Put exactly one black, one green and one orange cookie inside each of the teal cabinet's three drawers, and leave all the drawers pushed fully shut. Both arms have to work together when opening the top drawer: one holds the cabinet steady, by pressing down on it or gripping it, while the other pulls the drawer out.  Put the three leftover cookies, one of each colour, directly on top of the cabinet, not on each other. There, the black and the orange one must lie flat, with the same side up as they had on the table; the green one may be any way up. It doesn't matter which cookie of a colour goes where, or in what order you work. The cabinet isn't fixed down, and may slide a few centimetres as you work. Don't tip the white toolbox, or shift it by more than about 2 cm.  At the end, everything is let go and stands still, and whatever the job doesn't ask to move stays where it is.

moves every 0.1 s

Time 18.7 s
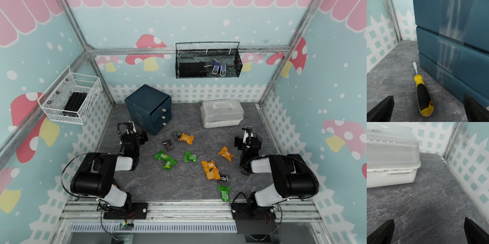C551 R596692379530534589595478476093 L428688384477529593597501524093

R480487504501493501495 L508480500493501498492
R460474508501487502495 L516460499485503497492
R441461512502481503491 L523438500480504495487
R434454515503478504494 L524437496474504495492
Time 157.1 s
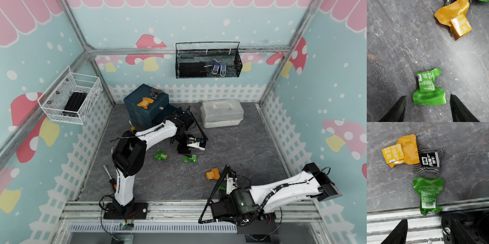C551 R552695298505590543600499491057 L512695352542590487470500405057

R499499501
hold
hold
hold
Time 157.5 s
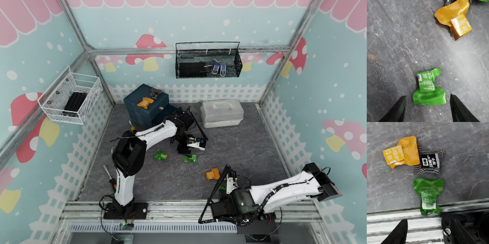C551 R552695298505590543600499491057 L512695352542590487470500405057

hold
R499511504498499500495 L502512500500498501500
R499522508497498500495 L504523500500496502500
R497531510497497501500 L505532500500494502500
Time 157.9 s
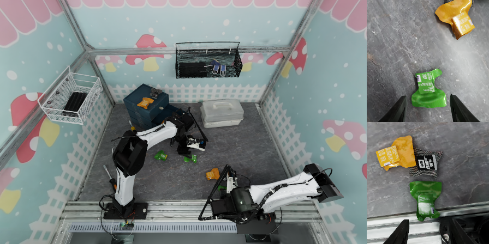C551 R554698300507590543599497490053 L512699352541590486471498404057

R492533509496495503500 L507535502501493502500
R488529506496494504500 L509530504502494501500
R485526505496495505500 L510524506503495499500
R485524503497496505500 L510521506504497499500
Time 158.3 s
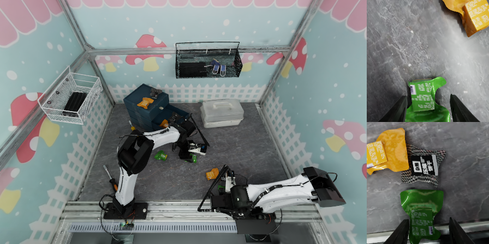C551 R555707303506590542600497493053 L513709351539591487475497403057

R486524502497497504500 L509521505503498499500
R488517500497497504500 L507514505503498499500
R488510499497498504500 L505508504
R488504498497498505500 L503502504
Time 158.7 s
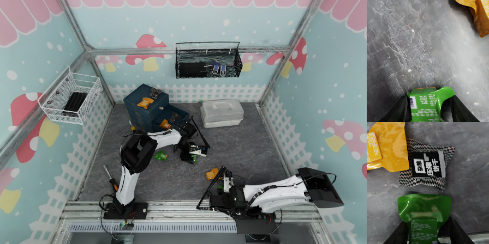C551 R554712304505591542600497494053 L515713352540591488476498403057

R490502498497499504500 L502500503
R493502497497499503500 L501500502502499500493
R494502497497499502500 L500500501501499500493
R495502497498499502500 L500500501501500500495
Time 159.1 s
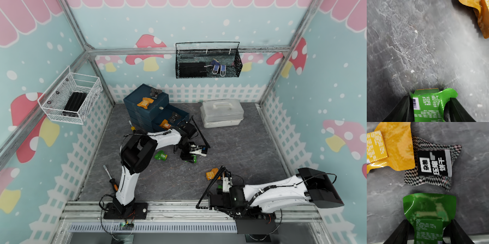C551 R552712304503591541600499495053 L515713352541591490477499403051

R496502498
R498501499
hold
R501501500500500499489 L499500499500500501491
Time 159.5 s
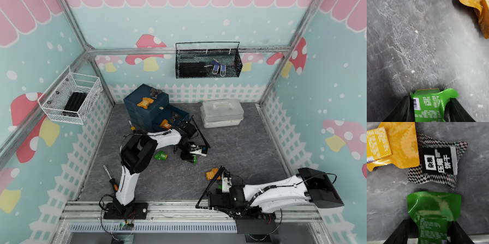C551 R551712303502592540600500496051 L515714352541591490477500403049

R501501500500501499489 L499500499500500501492
R501500500500501499494 L499500499500500501495
R501500500 L499500498
L499500498
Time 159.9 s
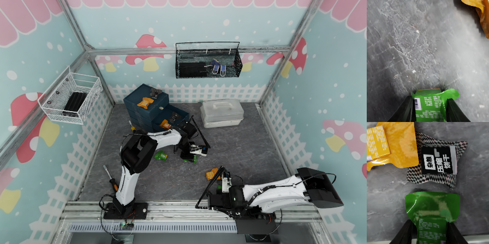C551 R552713303502592540600499496043 L515714353541591491477500403043

hold
R500499500500500500460 L500500499499500500460
R500499500500500500460 L500500499500500500460
R500499500500500500471 L500499499500500500471
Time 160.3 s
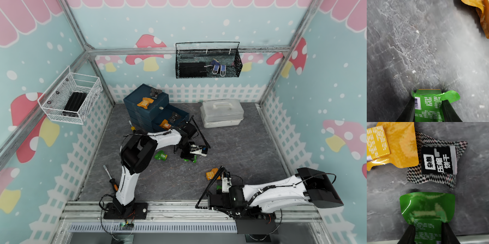C551 R552713303502592540600499496030 L515714353541591491477500403030

R500499500500500500471 L500499499499500500471
R500499500500500500471 L500499499499500500471
R500499500
R500499500
R500486498 L497486500
R500473496 L495473501
R498460494 L493459502
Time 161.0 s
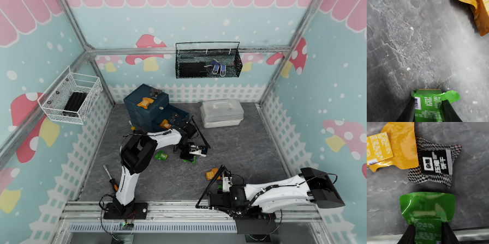C551 R551708303502592540600500495030 L513713351538592487477496403030

R500455492 L495445506502500498490
R505469494 L499451509505500496490
R509485496500501496490 L500466509505500496490
R510496499500501496490 L498483508503500497490
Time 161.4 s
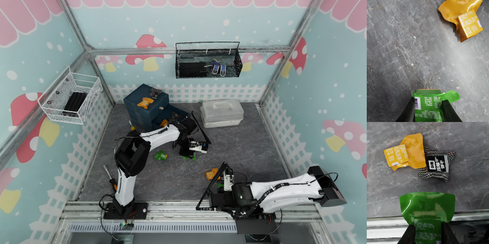C551 R551699301501592540600501495030 L513702350538592488477497403030

R506499499 L499491508502500498490
R502499499 L501491510503500497490
L502491511504500496490
L503491511504501496490
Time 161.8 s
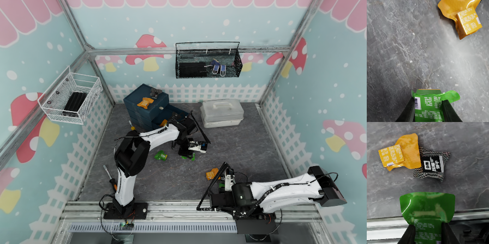C551 R552699301503592540600499494030 L512702351538592487478496403030

L504491508503501497490
L505492505503501497490
L504495502
L502498499
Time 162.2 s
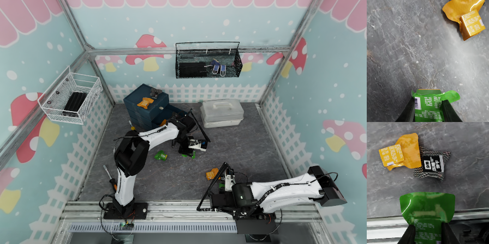C551 R552699301503592540600499495030 L513700353539591490477499403030

L501499499
L501499498
hold
L500501498
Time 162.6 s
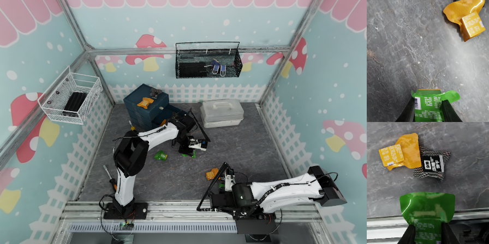C551 R552699301503592540600499495030 L513699353540591491477500403030

L499502497
L499503497
L499502497
hold
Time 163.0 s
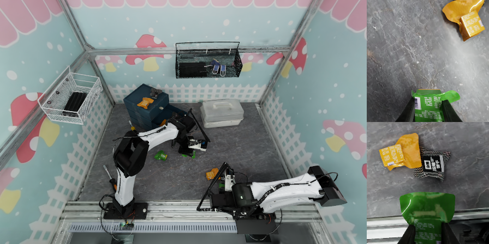C551 R552699301503592540600499495030 L513700353540591490477500403030

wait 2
R493492510502497500490 L490490504499495499490
R486485520503494500490 L481480509499490497490
R480479528504491500490 L473470513499486496490
R484484525504490499490 L476474512499487497490
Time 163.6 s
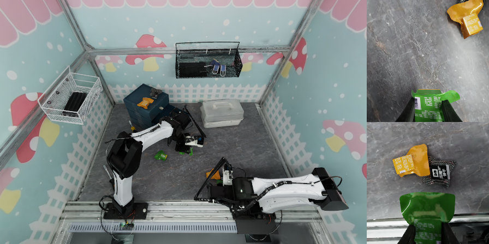C551 R548694306500592540600502497030 L508693356544589495485502401030

R478479532506486498490 L470469514498484497490
R473473542508483498490 L464466514496481496490
R465465552509481499490 L455458518496477495490
R461462555510478499490 L450451521497474494490
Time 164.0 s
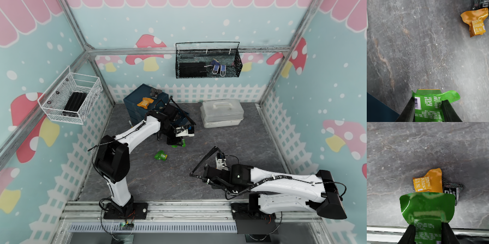C551 R541685317496590543600501507030 L496681362549587504504502400030

R460463554510477499490 L452449521498475494490
R459463554510476500490 L455447521498475493490
R458464553509476501490 L456447522499475493490
R457463553508476501490 L455447521499475493490
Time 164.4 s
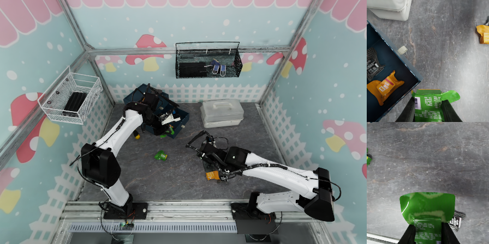C551 R531673334488587549597499525030 L480664370552583519530503405030

R463472542507480502490 L460454518499478493490
R470480531506484502490 L466460515498481494490
R478488522504487502490 L470466513498483495490
R483492517503491502490 L480476509498487496490
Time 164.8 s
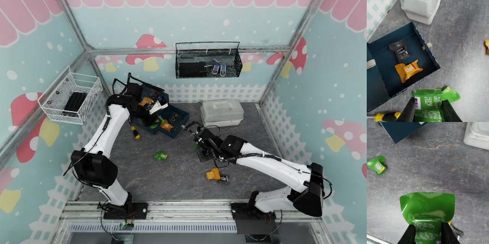C551 R524667342481585549592498538030 L469651375552579531549503413030

R483490519503492503490 L479479512498487496490
R483489521504493503490 L476479514498486496490
R480487523504493504490 L470473519500483496490
R483490520504494504490 L477481518500486497490
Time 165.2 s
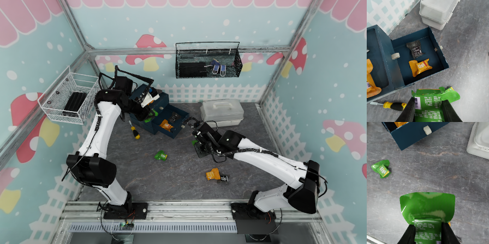C551 R521665346479584549590497544030 L461641378550576541560503420030

R482491520504494504490 L478488520498486497490
R481491522504493504490 L476491524497485497490
R479489526504493505490 L470488529498482497490
R476487531505492505490 L469489530500482497490
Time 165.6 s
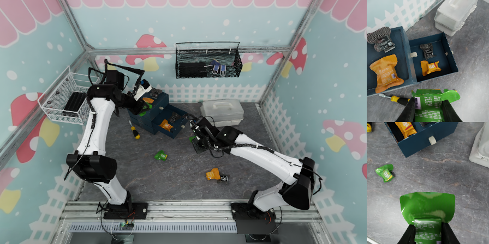C551 R518663351476584549588498548030 L454635384547574548570501429030

R474486533506491506490 L472493529500483498490
R471486535506489506490 L473497530499484498490
R471488536506488506490 L472498532500484499490
R470489537506488506490 L471502535500483500490
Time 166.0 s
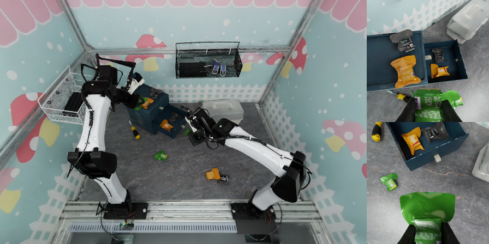C551 R512660359470582549584498555030 L448632390543572555579499439030

R470490537506488506490 L471505536500483500490
R469491537506488506490 L472506539501483500490
R470493537506488506490 L471506541502482500490
R470494538507488506490 L471508544503482501490
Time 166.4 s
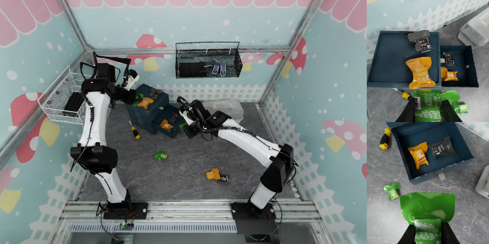C551 R505659368464580547578499562030 L442633397537572559586497450030

R471495538507488507490 L471509546503482501490
R470497538506488507490 L471511547504482501490
R470498538506488507490 L470512547504482502490
R470499538506488507490 L470513546504482502490
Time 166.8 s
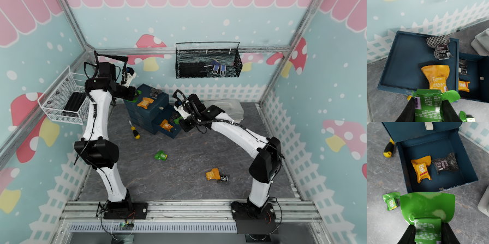C551 R498660378457578545572499569030 L437636407529571564592497461030

R471500537506488507490 L470512547504482502490
R472502537506488507490 L470512547504482502490
R472503537507488507490 L470513546504482502490
R472504536506488507490 L473520544503484502490
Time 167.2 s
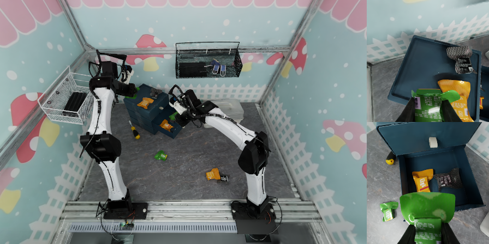C551 R492662387451576543566500575030 L432640417521570568596498473030

R472505536506489507490 L477527541502486502490
R471506539506488507490 L482532536500489503490
R470509541506487507490 L486533533499492503490
R472511540505487507490 L490533530499494503490
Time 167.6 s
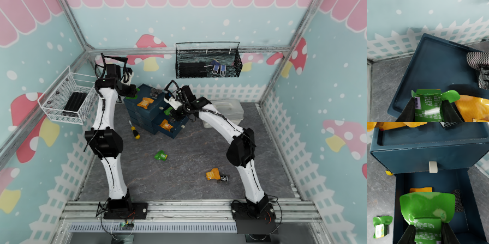C551 R483663398443571541558499581030 L429649424516572567598498480030

R481511526503490505490 L491523524501495503490
R490509513501493503490 L492512518502495503490
R496504504500495502490 L491506515503496503490
R496499505502496503490 L492505513502496502490
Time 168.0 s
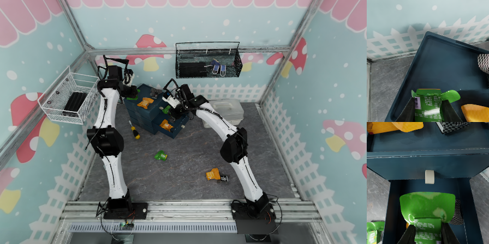C551 R481665402441571539555500584030 L428652426515573567598498481030

R496501506502497503490 L493506513502496502490
R497504506501497502490 L493506512502496502490
R497504506501498502490 L494506511502497502515
R497504506 L495504508501498502515
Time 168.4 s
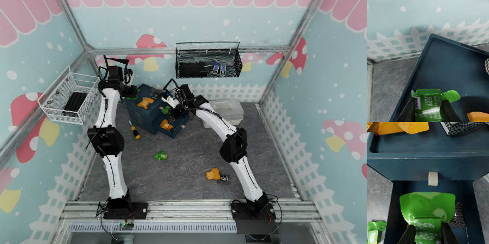C551 R480666402439570537552501585030 L427653429512572568599500483037

R498500506 L497502505501499501513
R499497504 L499501502
R499495502
R499496501
